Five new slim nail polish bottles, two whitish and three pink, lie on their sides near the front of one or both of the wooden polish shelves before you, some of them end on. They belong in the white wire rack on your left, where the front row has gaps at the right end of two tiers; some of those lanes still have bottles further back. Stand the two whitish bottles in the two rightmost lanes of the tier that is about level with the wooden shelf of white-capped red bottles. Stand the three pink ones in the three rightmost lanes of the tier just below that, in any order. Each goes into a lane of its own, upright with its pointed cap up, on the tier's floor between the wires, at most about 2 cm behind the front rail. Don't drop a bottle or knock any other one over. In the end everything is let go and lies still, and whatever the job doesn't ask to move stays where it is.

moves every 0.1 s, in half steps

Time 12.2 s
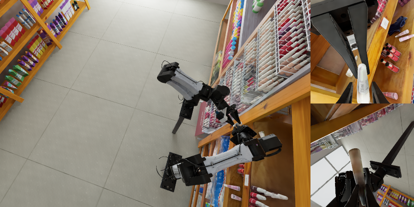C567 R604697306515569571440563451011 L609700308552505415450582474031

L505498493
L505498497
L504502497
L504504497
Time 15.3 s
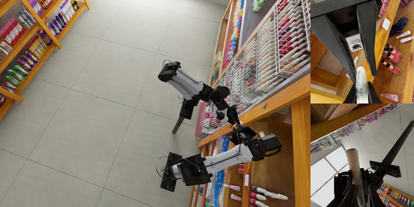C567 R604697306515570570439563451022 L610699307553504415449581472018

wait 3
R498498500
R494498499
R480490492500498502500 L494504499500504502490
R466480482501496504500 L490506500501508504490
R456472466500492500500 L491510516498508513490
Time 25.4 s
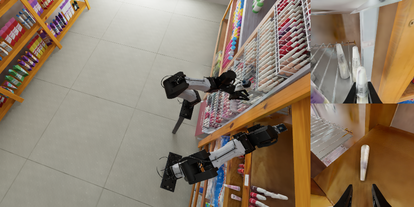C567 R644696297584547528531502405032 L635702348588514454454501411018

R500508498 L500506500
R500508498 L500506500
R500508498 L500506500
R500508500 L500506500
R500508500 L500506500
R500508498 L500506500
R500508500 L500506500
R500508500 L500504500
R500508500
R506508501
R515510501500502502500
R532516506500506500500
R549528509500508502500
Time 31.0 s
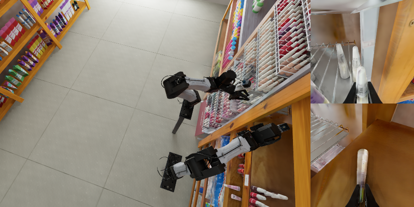C567 R650700298583551524527502404010 L636702348588515454454501411018

R506480501503500493491
R506486499
R504490499
R502496498
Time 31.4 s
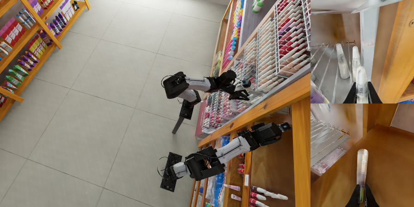C567 R651698298584548525527502404010 L636702348588515454454500411018

hold
hold
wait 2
R489502498 L500502500500500502514
R479500496500502500491 L500502500500500502507
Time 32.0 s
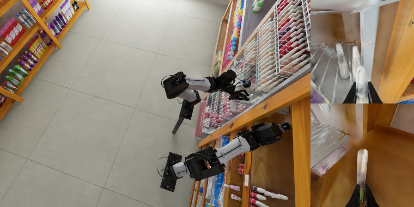C567 R650697298584547525527502404010 L635703347587515454453500412023

R447502492 L500502500500500502505
R418514490499506504491 L501496504
R386530492500506510491 L492500502500502502500
R373536495503508516491 L484504499499506504500
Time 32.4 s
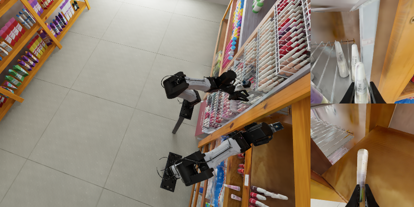C567 R637694298585545526528502404010 L635703348587516454453500412025

R374546491517510531491 L468502502497506507500
R381554487528514545491 L454498505495508507500
R401558483543520563491 L446482505502512498500
R409566486554520577491 L441464502507518486500
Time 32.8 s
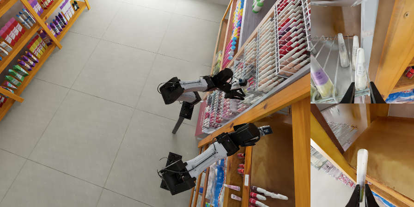C567 R621692297581550530522522405010 L629705350586521454454495412025

R422566487562522585491 L440448488522528467509
R430550486566524587491 L441424473537538441509
R437528492570526582491 L447416451550548423507
R439518502571528579491 L451426439559550417500
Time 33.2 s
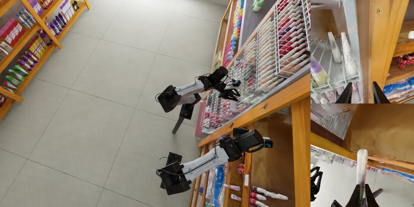C567 R614694295566563541499555417010 L621705348582518445443506418034

R444516524573526579491 L455442419563544418500
R452516534574526581491 L459446410565538417500
R459516547576526581491 L455440389565536416500
R466516554574524583491 L459436386560528414500
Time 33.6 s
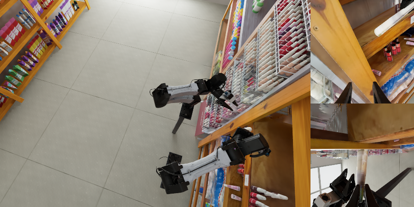C567 R608691299554562557471577444010 L612705331567515428429540442034

R470524553567522578491 L456432395543528422500
R477526546557518572491 L459428410528526429500
R482528532539514553491 L479426449511514443500
R488536521525508542491 L488420470500508451500
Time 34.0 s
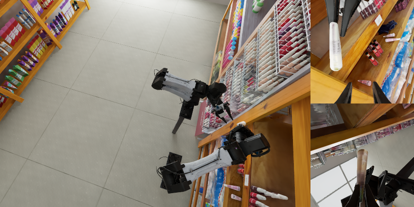C567 R605689305544557569448579468010 L603707315552519417426559467034

R492544512512506530491 L502416491492500459500
R493548507507502525491 L505412497488500462500
R495550505502502522491 L505410497486500462500
R495546503502500520491 L504410497486502462500
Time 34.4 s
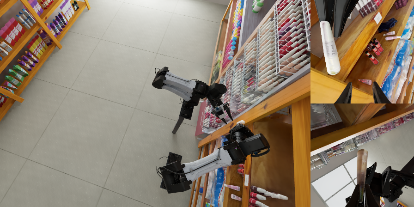C567 R605689306543556571444578473010 L603708315553520418427560468034

R496544503500500518491 L504408497486502462500
R494546501500500518491 L501408496486502462500
R496540501497500515491 L501408496486502462500
R496528499498500511491 L501416496487502464500
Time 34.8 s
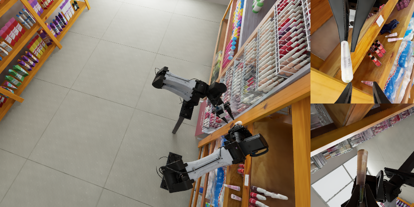C567 R604694307539558571439575473010 L604704315554516418430564467034

R498510498 L502434498488502470500
R496504499 L502452498491502477500
R496504499 L500464498494502483500
R496504499 L500474498496502489500
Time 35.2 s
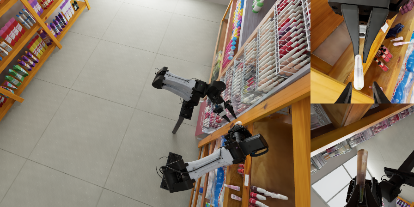C567 R604694307539558571439574473010 L604698314555508417436569465034

R498504498 L500484498496500493500
R498502498 L500494500
hold
L500506502
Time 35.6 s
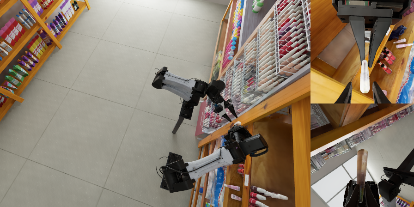C567 R604695307538559571438573473010 L604695314555505417439571464034

L502508502
L502510502
L502510500
L502510500
L502510500
L502510500
L500510500
L507492494493502495500
L514476487485504487500
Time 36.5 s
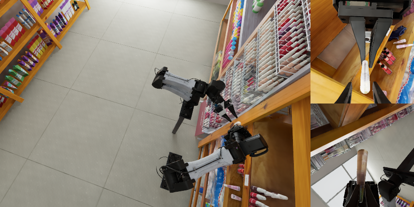C567 R604695307538559571438573473010 L604695314555504416439570463034

L527488474488502490500
L536504466493500497500
L524508469498502500500
L516508478498502500500
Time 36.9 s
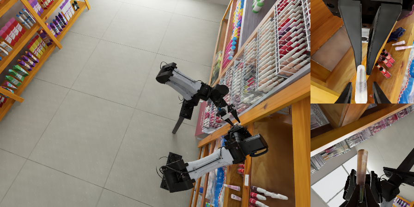C567 R604695307538559571438573473010 L608699309552505415436568465034

L506494491
L504492497
L502492500
L502496500
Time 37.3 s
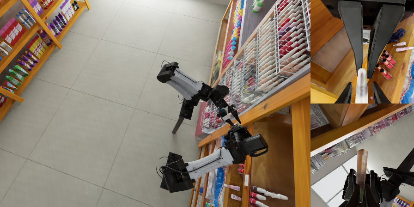C567 R604695307538559571438573473010 L608698308551503414436568464034

hold
hold
hold
hold
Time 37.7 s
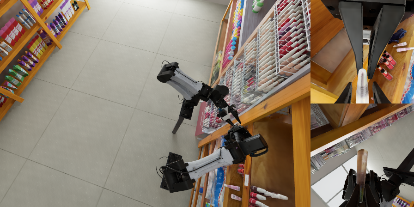C567 R604695307538559571438573473010 L608698308551502414437569464034

hold
hold
hold
L500500500502500502467
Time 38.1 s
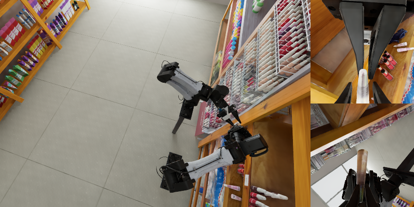C567 R604694307538559571438573473010 L608698308551502414437569464026

L500500500502500502467
L502498502500498500484
L500498502500498500484
L500498502500498500484
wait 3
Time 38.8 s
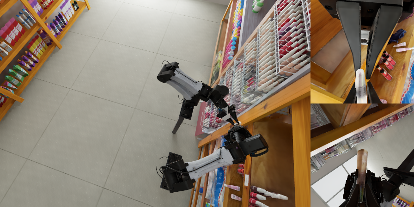C567 R604694307538559571438574473010 L608698308551503414437569464017

hold
hold
hold
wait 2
R500500500500500500514
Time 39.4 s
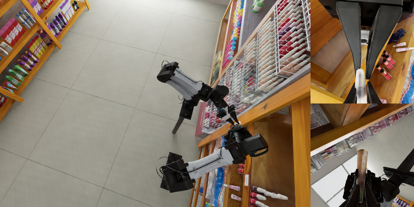C567 R604694307538559571438573472010 L608698308551503414437568464017

R500502500500500500511
R500502500500500500509
L497496496
L495494497
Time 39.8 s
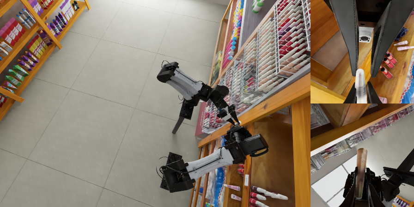C567 R604694307538559571438573472021 L609699308553503415437568463017

L495494497
R498502498 L495494497
R493502497498500502500 L495494497
R480494490499498504500 L491496496500508500490
R466486482497498507500 L487500497500510500490
R459474468498496500500 L487502515498510509490
R455458458498494492500 L489506535495508517490
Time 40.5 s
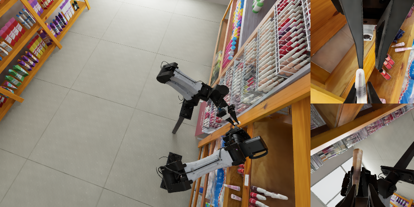C567 R601694303537561570436571472021 L608698309551503414435568464017

R478476449485496477500 L503504565484496534490
R498500449472498465500 L512504581477488548490
R531538461452502453507 L522502600468476562490
R557570468436506444507 L527500611463470569490
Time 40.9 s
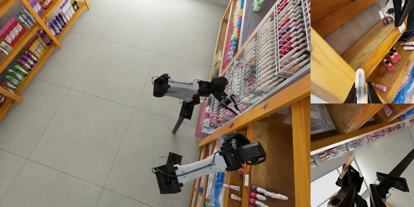C567 R601694296547563561447576462025 L614697326564504423433551446017

R574588483426506435507 L530500618457464572490
R579586498423504430500 L533504622454460575490
R586584503422504428505 L541506620455458568490
R591578504424506426500 L545504620457456562490
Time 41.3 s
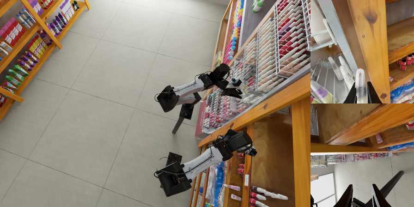C567 R609712297563568538469567432032 L622693349582512444443518420017

R591568504425506423506 L543504589466464542490
R589560506426506419500 L537502564474470524490
R585550507428508419505 L524516528484480511490
R582546510430508416500 L518518509491488504490
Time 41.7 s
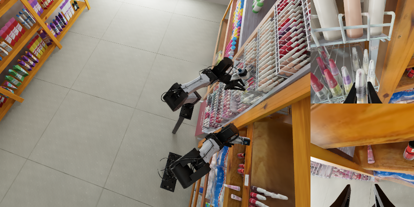C567 R619731300580558516489541410038 L627693359587516454453502412017

R571550510434506424500 L510524498495494503490
R563554508435504430500 L503528495495498505490
R552550504448502447500 L500522500497498505490
R545546499460500461500 L500518500
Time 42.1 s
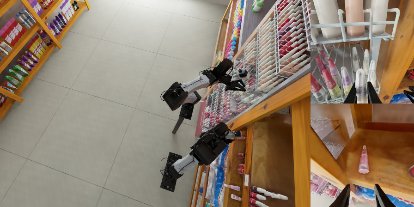C567 R627750301591542502498508400039 L628694358588516455454500411017

R536514497478502474500 L500520500
R533492500492504481500 L500520500
R522476500501504484500 L500520500499498504490
R514480497502504489500 L500518500
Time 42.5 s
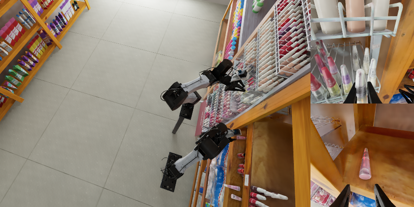C567 R630751302593536500500501400039 L628695358588516455454500411017

R507494493501504494500 L500510500
R502498491501504496500 L500504500
R503498493501504496500
R501498494501504496500
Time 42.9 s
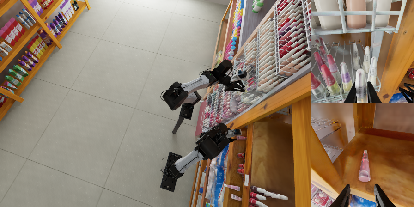C567 R631751301594535500500501400039 L628696358588517455455499411017

R501500494
R499500496
hold
hold
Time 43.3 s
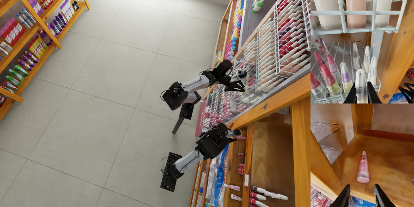C567 R631750301594533499498502400039 L628696358588517455455499411017

R498504498
R498504498
R498504500
R498504500
R498504498
R506508501 L504498501504498497490
R515510503500496500500 L509494502507498494490
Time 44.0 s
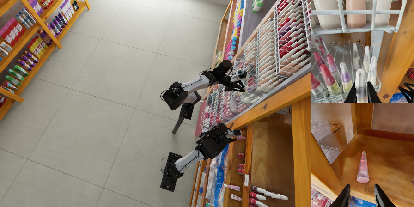C567 R631751301594533498498501400039 L628696358588517455455499411017

R529516502 L519488502508496490490
R542512504 L527484503508496488490
R547508509504496497500 L536486499503496487490
R544506514504494499500 L545488499500494488490
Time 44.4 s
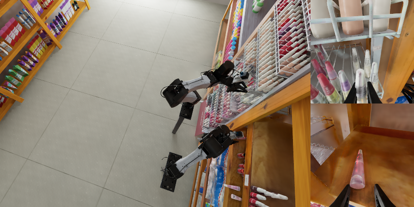C567 R636755299594534497496500400039 L632696357588515455454504411017

R536502515504494497500 L544492495498496490490
R529502514504494497500 L542492496498496492490
R519508513504494497500 L530492498499496494490
R510516510 L520496498499498496490
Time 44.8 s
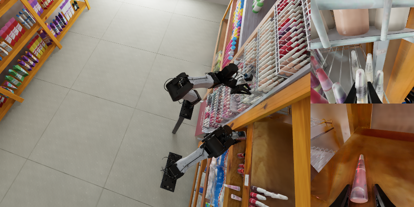C567 R640756299595532497497502400039 L637697355588514454454503411017

R504518509500496502500 L511496502
R502522508499496504500 L507496503501498494490
R499522506497496507461 L503514504500498498490
R499522506498496509461 L501530504501498504490
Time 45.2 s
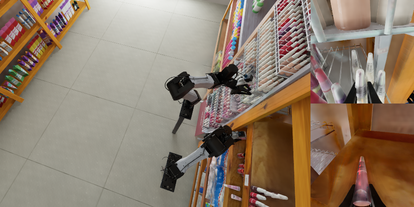C567 R641755300595530498497503400022 L638699354588514455454503411017

R497522505498496509479 L499532504502498508490
R497522505498496509479 L499526504502498508490
R497522505498496509479 L499514506503498505490
R497524505498496509490 L501512506
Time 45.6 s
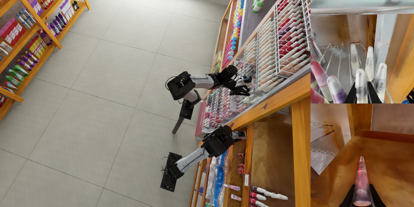C567 R641755300595530498497503400022 L638701354588515455454502411017

R493518504496496511490 L501512504
R488514500496496511490 L501512504
R482504500496498509490 L501512506499498506490
R475492499496498509490 L501512506499498506490
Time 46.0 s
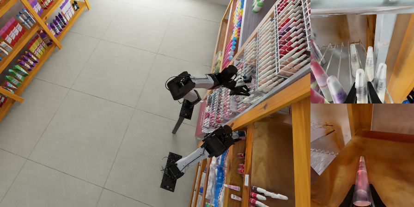C567 R641755300595530498497502400022 L638701354588515455454503411017

R475490499496498509490 L501512504499498506490
R479488498497498507490 L500512502
R486488501 L500510502
R488490500 L498510502
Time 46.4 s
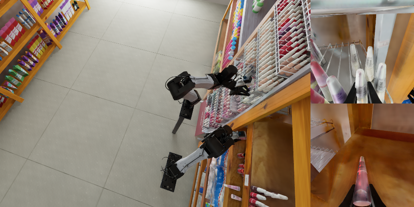C567 R640755299595532498497501400022 L638701354588516455454503411017

R488490500 L498508502
R488490500 L498508500
R488488500 L500508500
R490490502 L500508502
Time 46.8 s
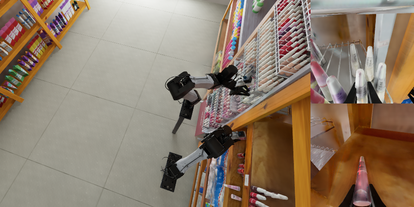C567 R639755299594534498498500400022 L637701354588516455454503411017

R495490503 L500506500
R499490504 L498506500
R501492504 L500506500
R503492504 L500506500
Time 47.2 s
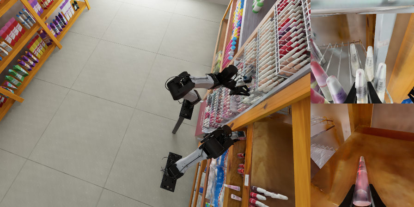C567 R638755299594535498498500400022 L637701354588516455454503411017

R503492504 L500506500
R503492504 L498506500
R503492504 L498506500
R504492501 L500506500
R504492499 L500506500
R506492499 L500504500
R506492499 L500506500
R496490499504502497490 L500504500500500502514
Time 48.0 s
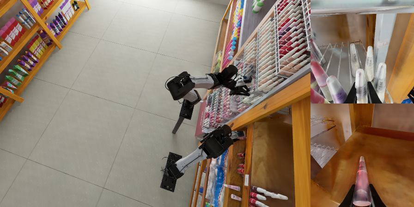C567 R638755300594535498498500400022 L637701354588516455454503411018

R485486497505504495490 L500504500500500502507
R457472509506500491490 L500504500500500500505
R435456519507494486490 L500490500501502494500
R418420531510474478490 L491494498502504498500
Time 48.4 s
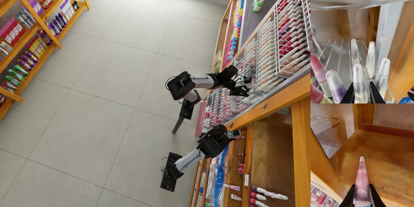C567 R629754301594535502502500400022 L637703355588519455455501411024

R417386535514460469490 L485496495500508500500
R420358528515444462490 L467494500498508500500
R422344530516434458490 L454490503496510503500
R418346529514426458490 L444486503491508508500
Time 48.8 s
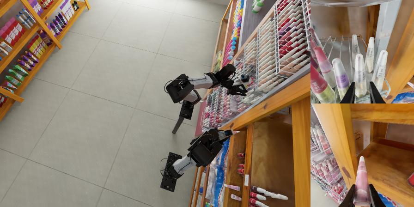C567 R614736304594522528527506404022 L633704357587521455454497411024

R417352525512424461490 L438482498486508511500
R426360515511432463490 L438476478472508522500
R431368510511438465490 L439462461463508528500
R448400506507454472490 L444454434450510535505
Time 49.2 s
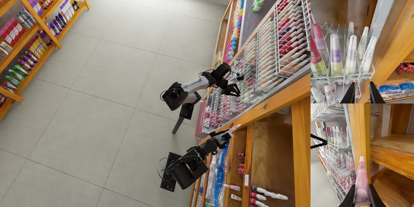C567 R605710302584497553553507416022 L624705355583527452457476413025

R464436501500470480490 L448454417441508541505
R479482506494482491490 L451460400434510546506
R489506504494490499490 L455458399430508547500
R497516505492494502490 L463454406430502545500
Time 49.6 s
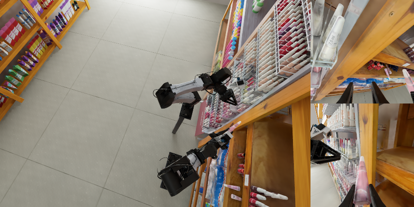C567 R601703303579490560561505421022 L614703338570530435462438431030

R500514500494496501490 L467452409427498543500
R500508500494498499490 L467458409429500541500
R500508500 L470456412432500536500
R500508502 L475452427446502523500
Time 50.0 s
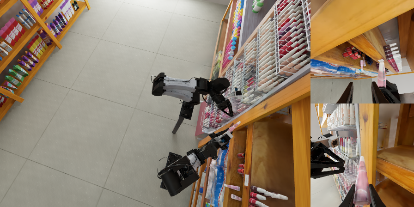C567 R601703302579491561561505421022 L604705320554528421481412456030

R500506502 L480450441455504511500
R500506500 L493446467469500496500
R500506500 L498444482479500486500
R500506500 L505438493483498479500
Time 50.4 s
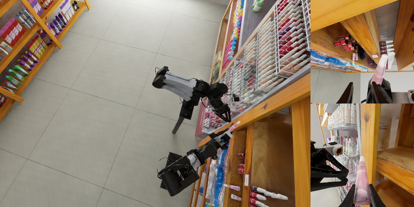C567 R601703303578491562562503422022 L601707314549526417492406466030

R500504500 L505438497487498476500
R502504500 L505440497489498474500
R502504500 L503440495489500474500
L503440495489500474500
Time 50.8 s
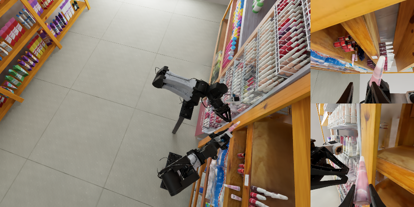C567 R601704303578492562562502422022 L602706314550525417492406467030

L504440497489500474500
L504446497491500477500
L504456497492500481500
L502466498495500487500
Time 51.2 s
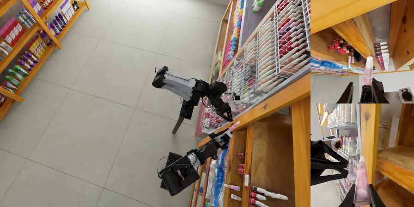C567 R601704303578492562562502422022 L602702314551519416486406469030

L500472498496500489500
L500480500497500495500
L500486500
L500494500
